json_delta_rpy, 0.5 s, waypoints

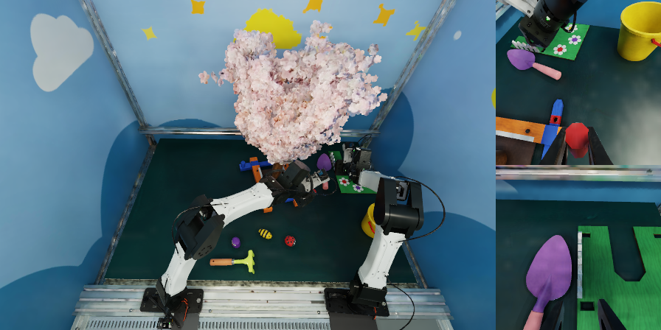R 549 -374 69, 78 1 -63, 1 -100 0, 32. L 331 -183 165, 33 -73 -60, -93 -35 -8, 17. Camera -126 62 870, 64 0 -77, 1 -100 1

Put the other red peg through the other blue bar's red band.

{"right": {"position": {"x": 0.0, "y": 0.0, "z": 0.1}, "grip": 0.36}, "left": {"position": {"x": 66.9, "y": 1.0, "z": -68.3}, "rotation": {"roll": -16.0, "pitch": -1.6, "yaw": -6.0}, "grip": 0.00}}
